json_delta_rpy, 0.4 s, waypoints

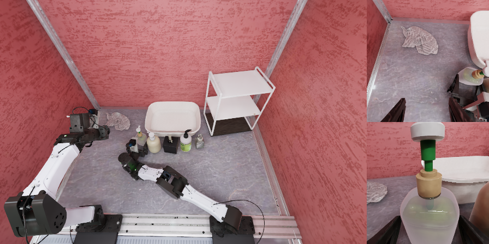R 436 188 45, 98 -19 -1, -19 -98 -2, 79. L 377 336 229, 71 5 -70, 8 -100 0, 56. Camera -110 -89 898, 64 1 -77, 1 -100 0

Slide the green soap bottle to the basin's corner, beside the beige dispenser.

{"right": {"position": {"x": -25.5, "y": 0.2, "z": 14.9}, "rotation": {"roll": -0.9, "pitch": 0.5, "yaw": -0.5}, "grip": 0.87}, "left": {"position": {"x": -0.1, "y": 0.1, "z": -0.1}, "rotation": {"roll": 0.0, "pitch": 0.1, "yaw": 0.1}}}
